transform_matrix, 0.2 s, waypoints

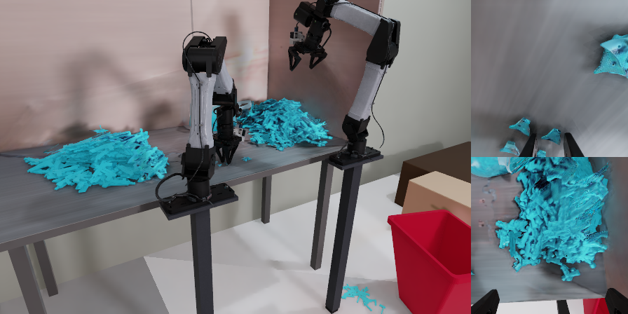R 272 -258 312, 44 -1 -90, -1 -100 0, 95. L 215 111 14, 0 -1 -100, -89 -46 0, 25. Camera -767 620 505, 80 -45 -40, -49 -87 0
right matrix: 0.897 -0.014 0.442 0.272 -0.013 -1.000 -0.005 -0.258 0.443 -0.001 -0.897 0.312; gripper: 0.095
left matrix: 0.457 -0.889 -0.001 0.215 -0.889 -0.457 -0.007 0.111 0.006 0.004 -1.000 0.014; gripper: 0.025

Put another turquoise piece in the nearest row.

right matrix: 0.896 -0.014 0.443 0.272 -0.013 -1.000 -0.005 -0.258 0.443 -0.001 -0.897 0.312
left matrix: 0.458 -0.888 0.035 0.219 -0.887 -0.459 -0.044 0.109 0.055 -0.011 -0.998 0.031; gripper: 0.026
